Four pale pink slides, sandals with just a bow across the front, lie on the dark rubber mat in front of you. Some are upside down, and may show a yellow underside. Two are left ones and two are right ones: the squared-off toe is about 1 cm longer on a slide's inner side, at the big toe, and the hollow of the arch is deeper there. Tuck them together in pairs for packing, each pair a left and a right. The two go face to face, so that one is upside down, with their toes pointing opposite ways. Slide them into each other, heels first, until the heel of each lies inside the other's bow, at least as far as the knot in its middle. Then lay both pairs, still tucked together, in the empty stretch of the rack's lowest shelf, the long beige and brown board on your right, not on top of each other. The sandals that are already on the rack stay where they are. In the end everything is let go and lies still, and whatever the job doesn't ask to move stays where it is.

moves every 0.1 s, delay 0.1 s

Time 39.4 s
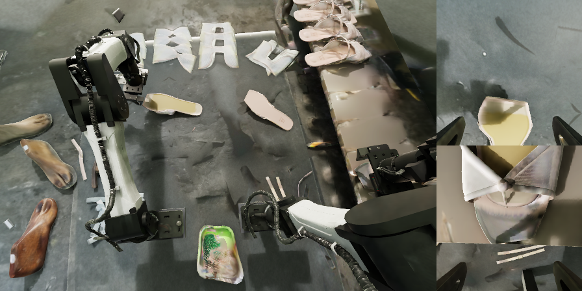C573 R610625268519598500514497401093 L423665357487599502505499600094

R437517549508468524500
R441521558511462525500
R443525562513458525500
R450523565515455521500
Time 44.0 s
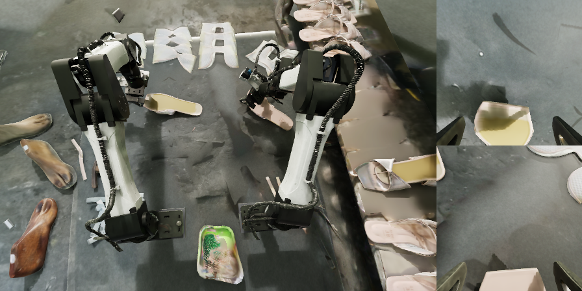C573 R536674368445574538549492587093 L423670357488599502505499600094

R511509500498503499500 L509524498497503499500
R512509500498503499500 L510520500498503499500
R512510498498504500500 L510518501498503500500
R511510496497503500500 L510517501498503500500
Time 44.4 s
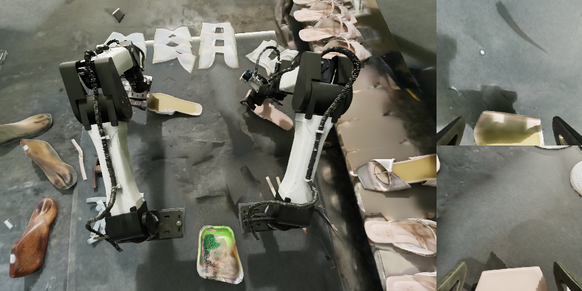C573 R537676368445575538550493586093 L425674356488599500506501600094

R510510496497503500500 L510517501498503500500
R508507497498503499500 L508514502498503500500
R508506497498503499500 L508513502
R509505497498503499500 L508512502499503500500
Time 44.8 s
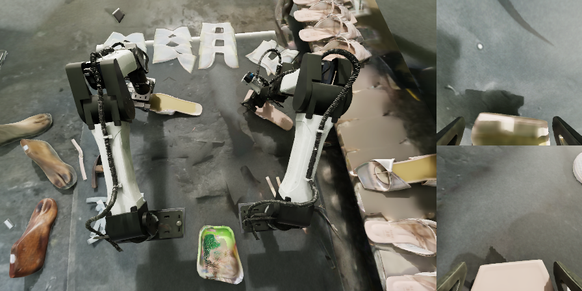C573 R539678368445575537551494586093 L426677356488599499507502600094

R509505497498503499500 L507511501
R508505496498503499500 L506511500
R507504497 L505511499
R505504497 L505511499
